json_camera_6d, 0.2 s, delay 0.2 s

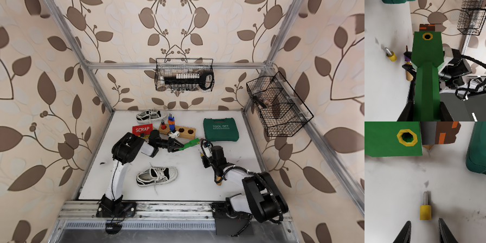R 144 223 933, -31 -6 95, 91 -30 28, 34. L -2 161 917, 98 16 -13, -1 -61 -79, 28. Camera 912, -1 -63 -77
{"right": {"position": [0.144, 0.223, 0.933], "rotation": [-0.263, -0.953, -0.149, 0.913, -0.295, 0.282], "gripper": 0.034}, "left": {"position": [-0.002, 0.161, 0.917], "rotation": [0.204, -0.776, 0.596, -0.010, -0.611, -0.792], "gripper": 0.028}}

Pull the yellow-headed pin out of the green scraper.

{"right": {"position": [0.146, 0.222, 0.931], "rotation": [-0.265, -0.954, -0.138, 0.913, -0.294, 0.282], "gripper": 0.034}, "left": {"position": [0.003, 0.163, 0.898], "rotation": [0.096, -0.914, 0.393, 0.237, -0.362, -0.901], "gripper": 0.000}}
